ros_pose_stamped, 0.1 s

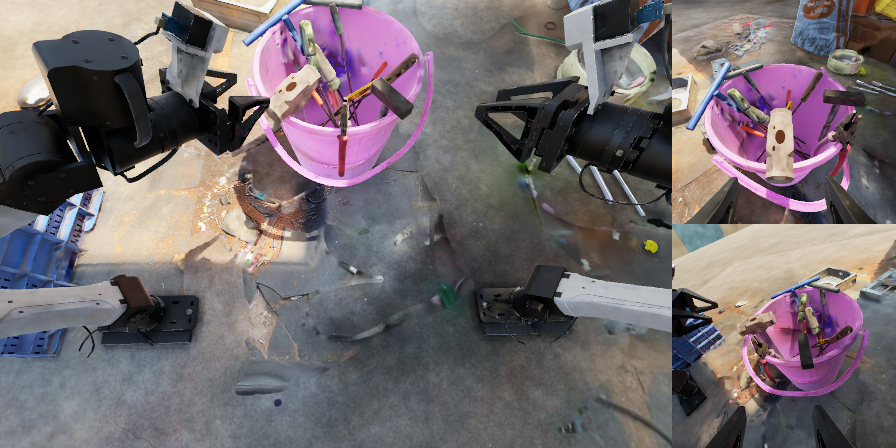R 179 -189 432, 64 68 -35, 63 -73 -27, 49. L 246 122 388, 70 -61 -37, -66 -75 -2, 62. Camera -88 8 745, 36 -1 -93, -2 -100 0
right_pose: {position: {x: 0.1786, y: -0.1889, z: 0.4321}, orientation: {x: -0.793, y: -0.214, z: -0.484, w: 0.301}}
right_gripper: {position: 0.0493}
left_pose: {position: {x: 0.2458, y: 0.1222, z: 0.3881}, orientation: {x: 0.771, y: -0.300, z: 0.528, w: 0.191}}
left_gripper: {position: 0.0615}

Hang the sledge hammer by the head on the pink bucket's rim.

right_pose: {position: {x: 0.1783, y: -0.1895, z: 0.4020}, orientation: {x: -0.817, y: -0.222, z: -0.455, w: 0.277}}
right_gripper: {position: 0.0497}
left_pose: {position: {x: 0.2417, y: 0.1310, z: 0.3873}, orientation: {x: 0.783, y: -0.292, z: 0.518, w: 0.180}}
left_gripper: {position: 0.0624}
